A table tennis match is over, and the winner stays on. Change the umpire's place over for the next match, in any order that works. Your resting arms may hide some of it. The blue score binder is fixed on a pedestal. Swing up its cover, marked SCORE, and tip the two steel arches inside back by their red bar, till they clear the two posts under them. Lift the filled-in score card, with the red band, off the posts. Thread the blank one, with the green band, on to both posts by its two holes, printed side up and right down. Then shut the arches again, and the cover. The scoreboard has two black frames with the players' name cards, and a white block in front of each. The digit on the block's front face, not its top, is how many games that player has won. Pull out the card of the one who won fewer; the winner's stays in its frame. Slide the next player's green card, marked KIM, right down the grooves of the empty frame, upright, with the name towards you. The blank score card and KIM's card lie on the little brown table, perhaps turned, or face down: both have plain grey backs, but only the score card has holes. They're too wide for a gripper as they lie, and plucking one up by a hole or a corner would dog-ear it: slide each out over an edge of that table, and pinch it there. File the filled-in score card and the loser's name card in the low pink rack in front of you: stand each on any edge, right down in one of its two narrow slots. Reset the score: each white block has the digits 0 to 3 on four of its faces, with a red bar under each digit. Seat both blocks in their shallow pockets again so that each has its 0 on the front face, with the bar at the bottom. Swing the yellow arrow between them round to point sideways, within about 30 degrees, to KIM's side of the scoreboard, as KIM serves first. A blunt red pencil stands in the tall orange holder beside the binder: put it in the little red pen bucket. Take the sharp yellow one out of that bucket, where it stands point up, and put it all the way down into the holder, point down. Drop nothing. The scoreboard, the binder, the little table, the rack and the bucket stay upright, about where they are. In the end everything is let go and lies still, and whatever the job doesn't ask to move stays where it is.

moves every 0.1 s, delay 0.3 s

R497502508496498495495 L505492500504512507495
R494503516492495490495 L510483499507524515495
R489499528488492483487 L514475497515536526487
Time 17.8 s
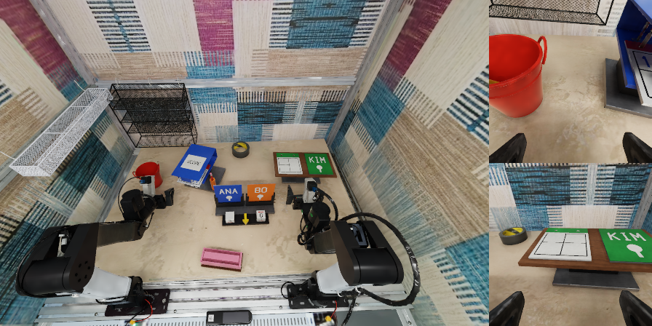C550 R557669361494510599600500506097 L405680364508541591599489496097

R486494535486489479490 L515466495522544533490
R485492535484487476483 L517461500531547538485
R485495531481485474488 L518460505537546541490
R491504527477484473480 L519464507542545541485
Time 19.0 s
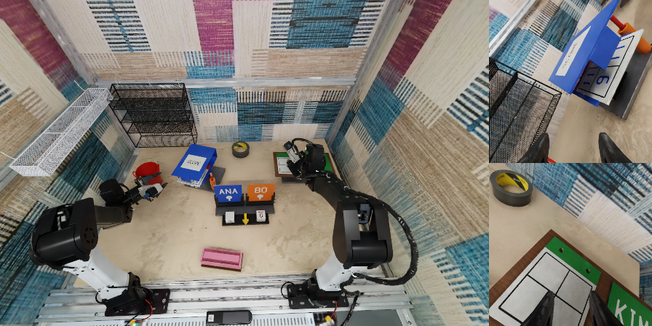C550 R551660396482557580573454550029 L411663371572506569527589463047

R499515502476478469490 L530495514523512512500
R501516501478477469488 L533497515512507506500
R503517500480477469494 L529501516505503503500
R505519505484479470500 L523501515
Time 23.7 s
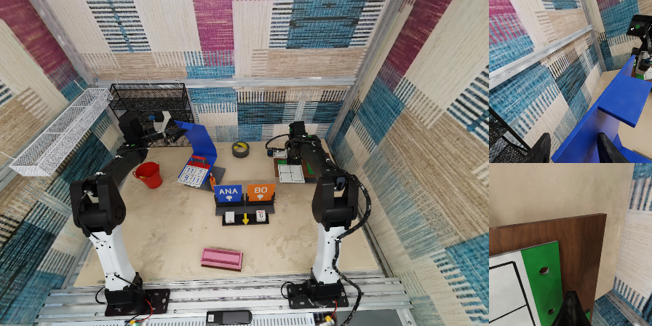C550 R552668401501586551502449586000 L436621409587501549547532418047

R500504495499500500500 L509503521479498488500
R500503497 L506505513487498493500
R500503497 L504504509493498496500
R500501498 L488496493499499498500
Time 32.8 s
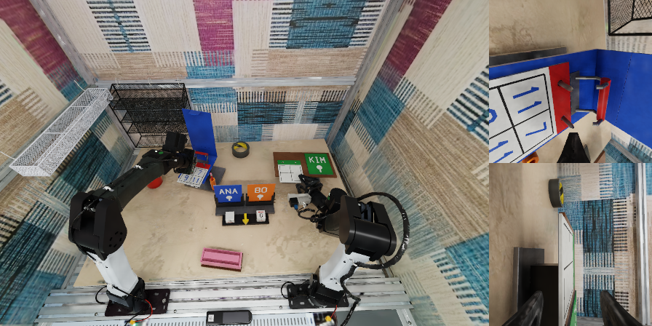C550 R557671369451510587500401511058 L442661388518576562520435573000

L500504500
L500503500
L500504500
L500503500
R503499502501501500500 L500503500
R506498503501502500500 L500503500
R508497503 L500503500
R510496503501503500500 L500503500
R505498502500502500500 L500503500
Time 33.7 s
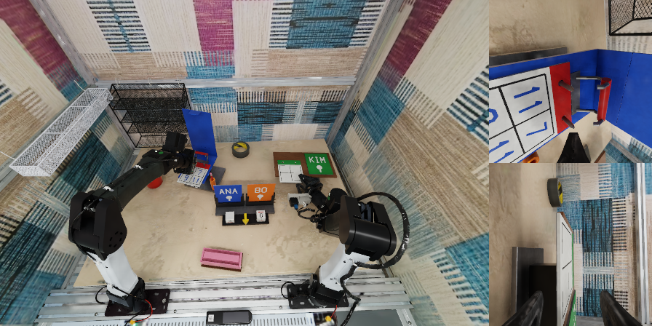C550 R557671370452509587500401511058 L442661388518576562520435574000

R499500500500500500500 L500503501
R498500500 L500502501
hold
hold
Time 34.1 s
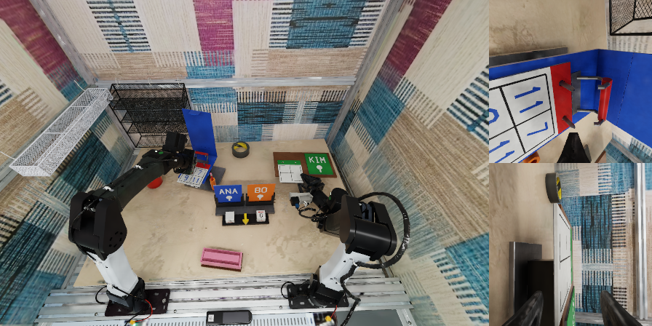C550 R559670370454509588501401510058 L442662388518577562520436574000

L500498502
L500499502
hold
hold
hold
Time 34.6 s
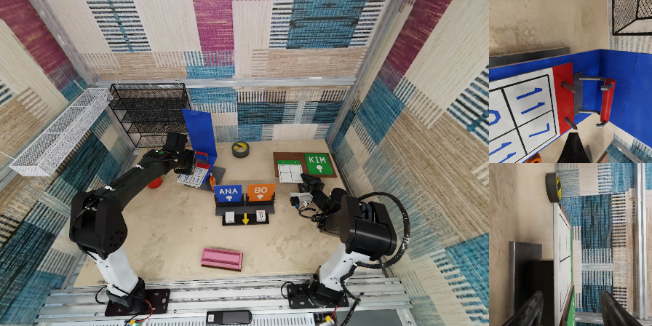C550 R559670370454509588501401510058 L442662388518577561521436574000

R499500500500500500460 L498490494508491505514
R500500500500500500460 L495480487516484510512
R500500500500500500460 L496476465525474511529
R500500500500500500480 L499466449534469508519
R500500500500500500493 L495467442542466505527
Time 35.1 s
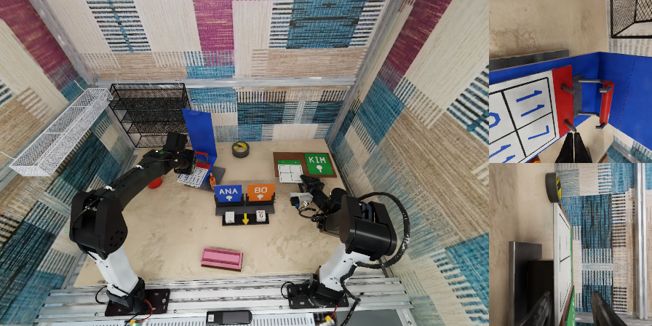C550 R559670370454509588501401510019 L441664386511577563521436574012

L490473443546463502517
L490486458545466498520
L494494470542470496512
R499491495499499500497 L498494483538477494507
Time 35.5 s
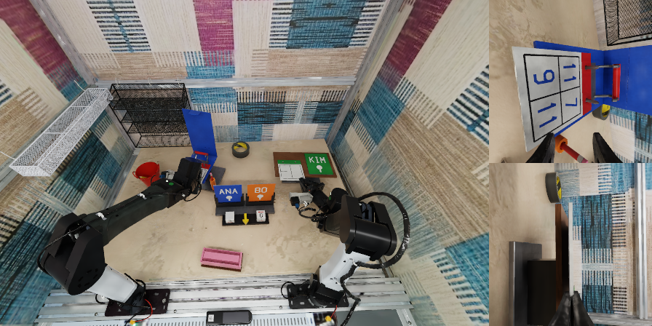C550 R559670370454509588501401510004 L445663365488556582517420557047

R498482491498498500497 L501497487534481493500
R497472489499498499497 L502501488529485492500
R496466489502498499497 L504503487525489492500
R498479492 L497500502519492493500
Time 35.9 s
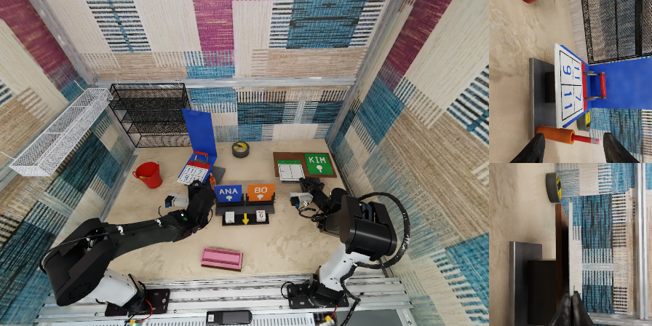C550 R559670370454509588501401511004 L447667358472531591512407535059

R499493495 L490496517514495494500
R500502498 L485492525509497495500
R500502499498500500497 L484491528506498496500
L490492525504500497500
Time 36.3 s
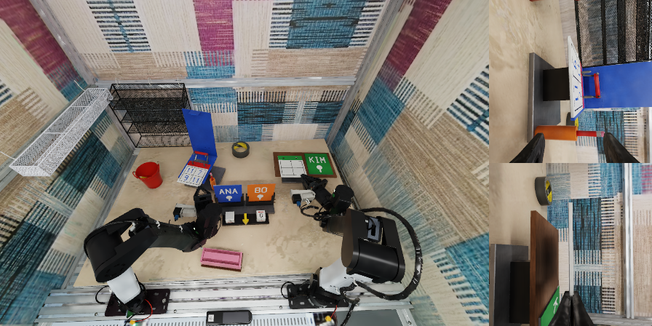C550 R558661368453508588500400509004 L450673357466514593507402517059

L494496521503501498500
R500498499 L497499512
R500497500 L500500505
R500496500 L501498499
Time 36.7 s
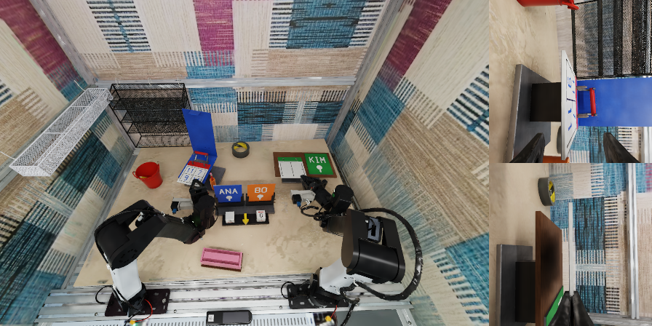C550 R558662368453510588501401511004 L444672366461510592503401512059

R500496500 L501497497
R500496500 L500498496
R500495500 L500498496
R500495500 L500498496
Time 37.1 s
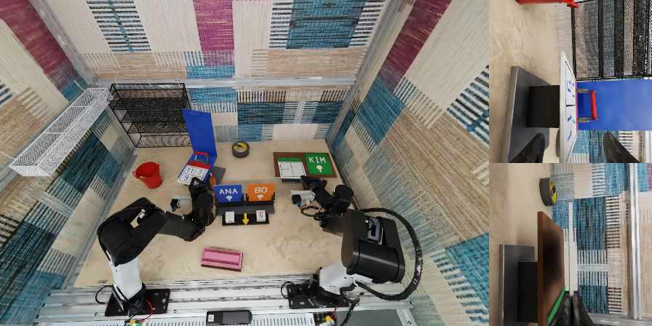C550 R558663368453510588501401512004 L443672368461510592503401512059

R500495500 L500498496
R500495500 L500498496
R500495500 L500498496
R500495500 L500498497
R500495500 L500496498
R500495500 L500495499
R500496500 L500495499
R500498500 L500495499
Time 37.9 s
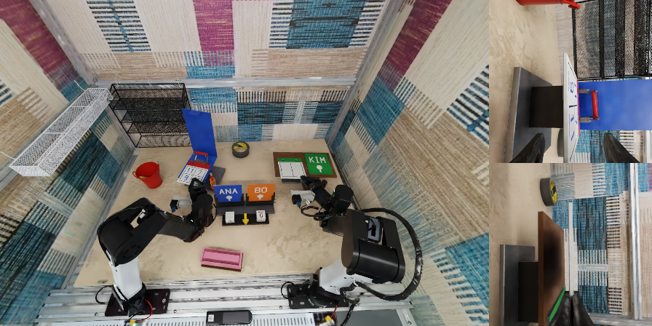C550 R558663368453510588501401512004 L443673367462510592504401512059

L500495499
L500495499
L500496500
L500497500
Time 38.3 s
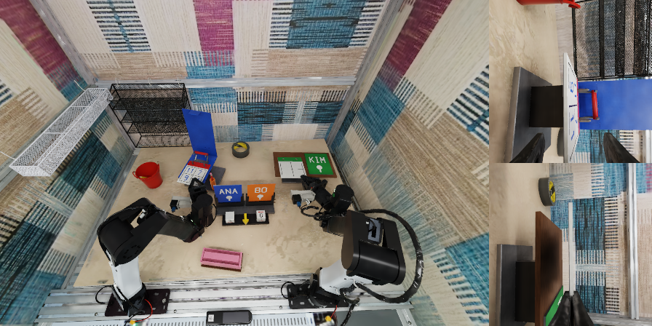C550 R558662368453510588500401511004 L443673367462510592504401512059

hold
hold
hold
L500499500500500500460
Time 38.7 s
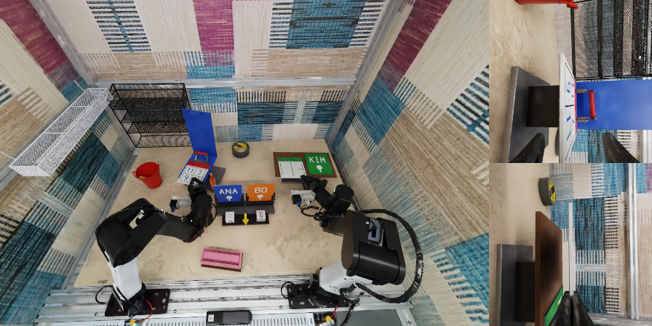C550 R558662368453510588500401511004 L443672367462509592503401511059

L500500500500500500460
L500492500500500500460
L500484499499500501480
L500478499499500501494
L500476500
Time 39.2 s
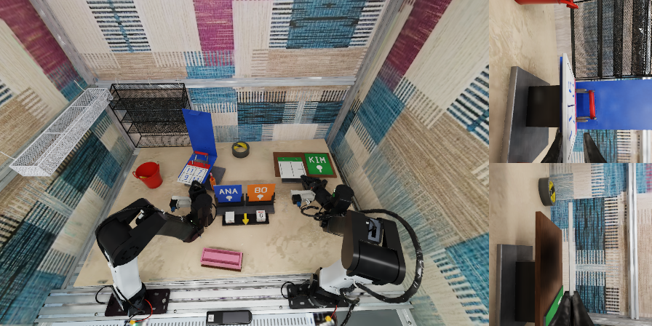C550 R558662368453510588500401511004 L443671367462509592503401511013

L498482493498499502500
L496483486498497501500
L503470470498507509497
L510460455497517516497
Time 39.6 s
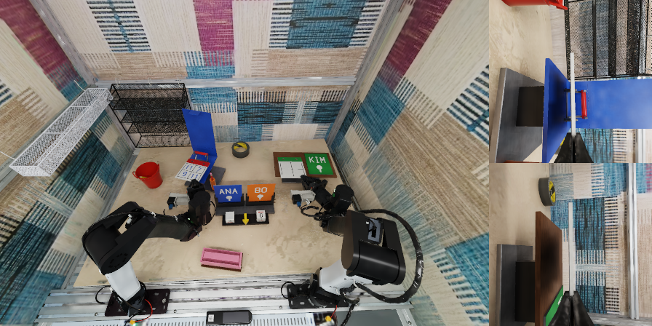C550 R558662368453510588500401511004 L443666367464510593504401512004

L523450447500531527497
L533446453502540535497
L536456458504545541497
L538466459505549544497
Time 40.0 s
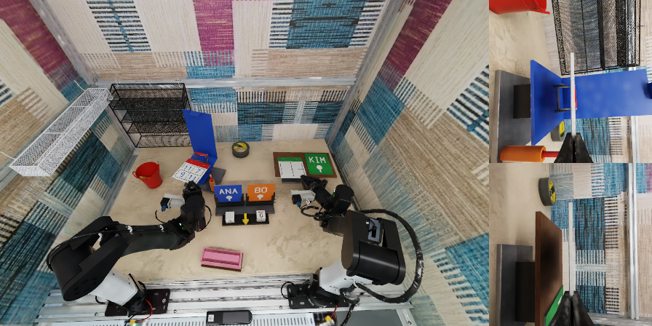C550 R558662368453510588500401511004 L444656356473509596513402512004

L540478458504551546497
L543486457503554546497
L538504457499552547497
L535515456495550547497
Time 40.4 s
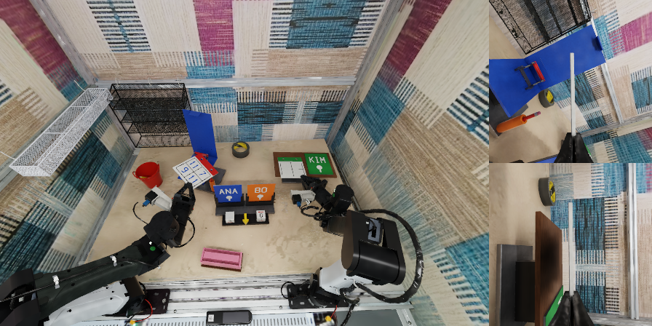C550 R558662368453510588500401511004 L450637342514498599543410492004

L529522452494549547497
L523526448493549546497
L518528446495550545497
L515527445497552543497
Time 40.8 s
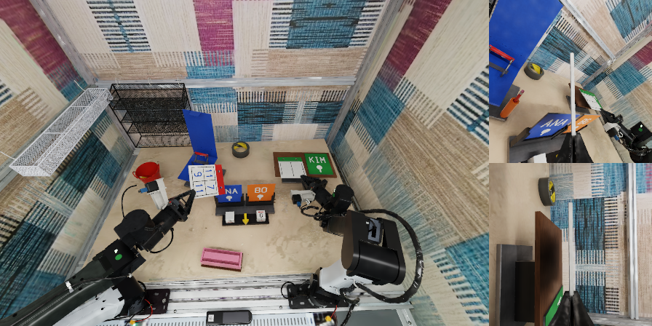C550 R558662368453510588500401511004 L457633331555511583567435464004

L514524445502555541497
L513521445506556538497
L513518444511558534497
L512516444513559530497
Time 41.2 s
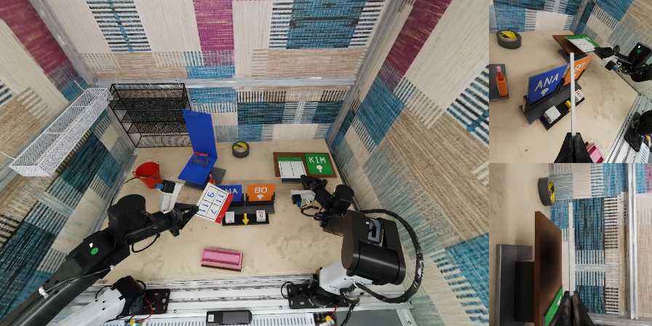C550 R558662368453510588500401511004 L462638316575546547564467430004

L512513447516556526497
L510514453517551523497
L506521464512537517497
L502527478508524512497
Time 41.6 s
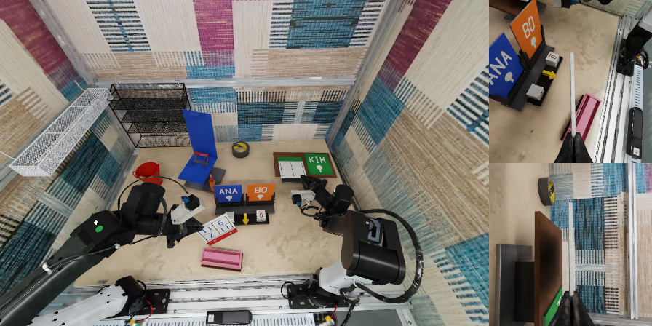C550 R558662368453510588500401511004 L466643304573567515530490405004

L498526490504512507497
L497526496502505504497
L499515500501502502497
L503503502
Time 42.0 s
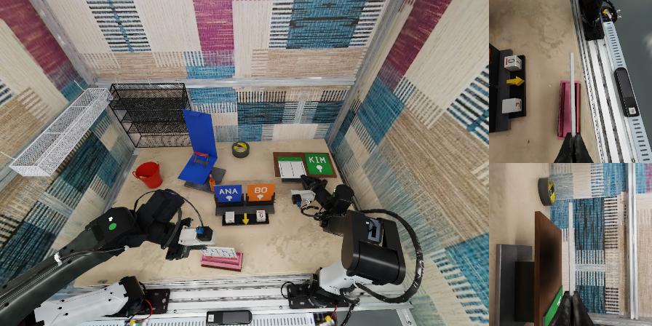C550 R558662368453509588500401511004 L468650292562578496490503401004

L506495503
L506494504500500497497
L506494503
L505494503
